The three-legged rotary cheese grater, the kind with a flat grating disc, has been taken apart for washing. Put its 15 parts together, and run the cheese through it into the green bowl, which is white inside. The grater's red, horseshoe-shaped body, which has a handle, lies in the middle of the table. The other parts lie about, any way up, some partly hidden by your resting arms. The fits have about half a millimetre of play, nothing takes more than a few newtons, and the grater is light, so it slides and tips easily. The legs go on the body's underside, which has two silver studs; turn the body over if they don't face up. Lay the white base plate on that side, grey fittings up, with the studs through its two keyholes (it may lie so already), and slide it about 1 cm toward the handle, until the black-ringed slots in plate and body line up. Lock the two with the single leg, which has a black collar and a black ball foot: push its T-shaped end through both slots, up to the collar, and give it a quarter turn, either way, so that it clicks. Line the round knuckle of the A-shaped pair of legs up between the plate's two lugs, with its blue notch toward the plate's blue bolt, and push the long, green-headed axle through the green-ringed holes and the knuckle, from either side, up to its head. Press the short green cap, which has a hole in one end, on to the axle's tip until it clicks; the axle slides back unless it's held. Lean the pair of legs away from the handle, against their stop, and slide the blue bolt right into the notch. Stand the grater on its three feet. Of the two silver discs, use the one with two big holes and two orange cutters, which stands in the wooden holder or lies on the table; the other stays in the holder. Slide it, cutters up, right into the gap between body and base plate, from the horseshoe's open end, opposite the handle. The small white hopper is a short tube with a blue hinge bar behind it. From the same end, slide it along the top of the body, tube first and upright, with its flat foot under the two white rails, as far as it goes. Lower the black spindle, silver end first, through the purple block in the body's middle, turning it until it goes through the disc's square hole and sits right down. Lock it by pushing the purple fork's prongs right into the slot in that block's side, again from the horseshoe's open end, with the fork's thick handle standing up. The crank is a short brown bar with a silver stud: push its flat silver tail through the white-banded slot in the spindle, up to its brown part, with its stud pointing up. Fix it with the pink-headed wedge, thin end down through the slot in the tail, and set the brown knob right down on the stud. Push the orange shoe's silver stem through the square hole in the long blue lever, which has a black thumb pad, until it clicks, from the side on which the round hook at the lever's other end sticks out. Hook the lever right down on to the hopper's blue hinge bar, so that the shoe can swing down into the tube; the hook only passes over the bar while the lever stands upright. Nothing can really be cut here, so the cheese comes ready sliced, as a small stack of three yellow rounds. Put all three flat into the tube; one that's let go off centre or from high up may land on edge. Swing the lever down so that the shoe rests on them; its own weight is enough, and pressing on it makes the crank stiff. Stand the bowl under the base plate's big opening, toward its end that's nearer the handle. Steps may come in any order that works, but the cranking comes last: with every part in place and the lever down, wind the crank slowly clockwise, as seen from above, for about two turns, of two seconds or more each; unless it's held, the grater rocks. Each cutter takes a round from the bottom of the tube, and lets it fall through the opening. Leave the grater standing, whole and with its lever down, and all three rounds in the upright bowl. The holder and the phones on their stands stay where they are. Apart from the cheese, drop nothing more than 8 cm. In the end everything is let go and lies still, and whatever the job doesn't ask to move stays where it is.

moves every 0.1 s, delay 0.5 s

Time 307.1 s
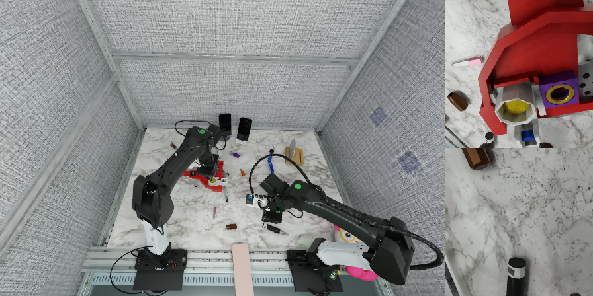C553 R546698310480598501528504596048 L489678345518598494531500595033

R518501490498504488500
R518501489498503488500
R516501490499502489500
R514501492499502491500
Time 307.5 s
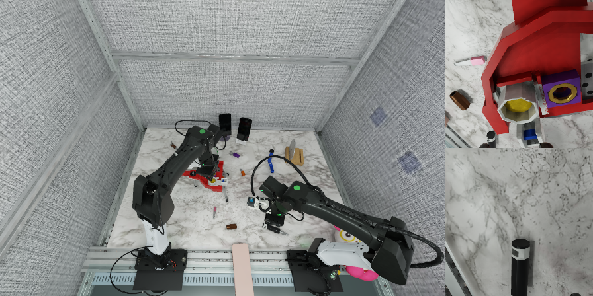C553 R549698308488599501531503595048 L489678344518598493531501595033

R512501495499501492500
R512501496499501493500
R511501496499501494500
R510501496499501494500
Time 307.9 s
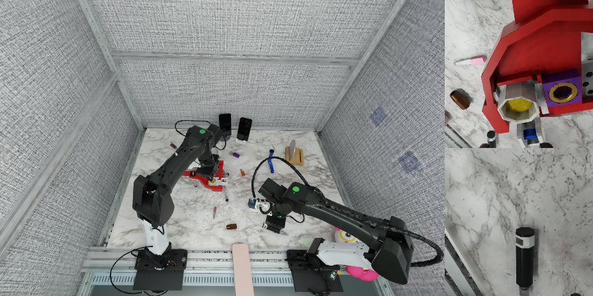C553 R552698306493600500534502594048 L490678344518598493531501595033

R509501497499500495500
R506501497499500496500
R503500499
hold
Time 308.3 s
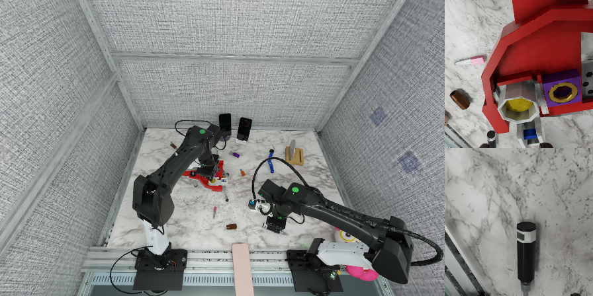C553 R552698305495600500535502594048 L490678344518598493531501595033

hold
hold
hold
R499511500
